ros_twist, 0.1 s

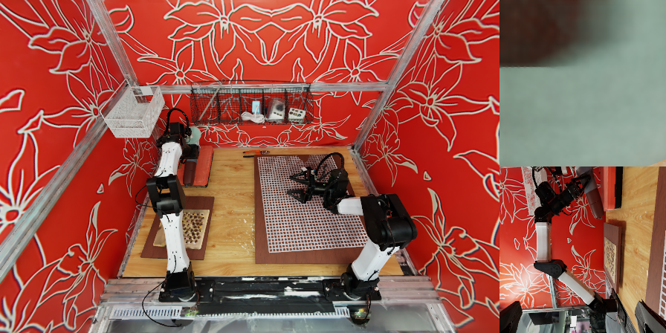R 349 -104 175, 17 98 -4, -9 -2 -100, 95. L 583 365 125, 53 -5 -85, -5 -100 3, 57. Camera -136 63 872, 65 1 -76, 0 -100 -1

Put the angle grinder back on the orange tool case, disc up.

right_twist: {linear: {x: 0.000, y: 0.000, z: 0.000}, angular: {x: 0.00, y: 0.00, z: 0.00}}
right_gripper: {position: 0.093}
left_twist: {linear: {x: 0.003, y: -0.001, z: -0.026}, angular: {x: 0.00, y: 0.00, z: 0.00}}
left_gripper: {position: 0.018}
